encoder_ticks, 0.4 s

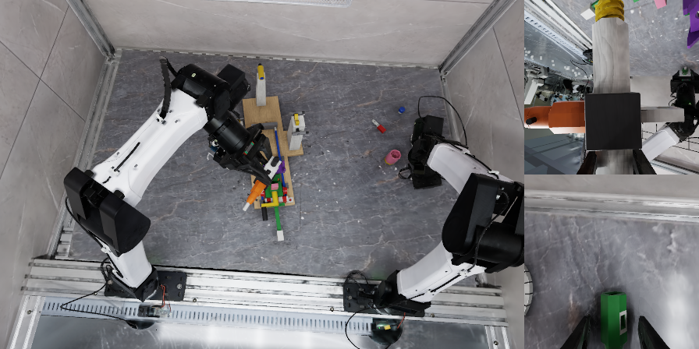R joints -10 109 63 -35 31 73, 340 -454 23, 5 -53 -85, -100 -8 -1, 43. L joints -30 110 108 -91 54 -96, 242 12 247, -43 -69 -58, 89 -43 -14, 26. Camera 23 20 829, 34 1 -94, 6 -100 1
1936,3284,2769,1654,2399,2873,43,1710,3305,3276,1013,2666,956,26

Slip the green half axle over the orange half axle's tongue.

1934,3281,2758,1666,2382,2870,8,1710,3305,3276,1013,2666,956,12
